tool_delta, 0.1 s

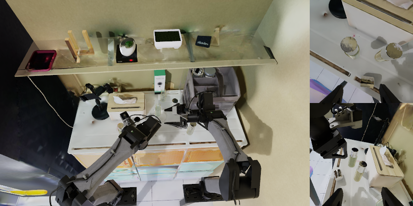R 58 698 381, -97 24 10, 3 -26 96, 58. L -109 761 327, -31 79 53, 85 -1 52, 55. Camera 903, 0 84 55, 100 0 0

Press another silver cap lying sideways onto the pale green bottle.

R499511514501505496500 L472514509495505505499
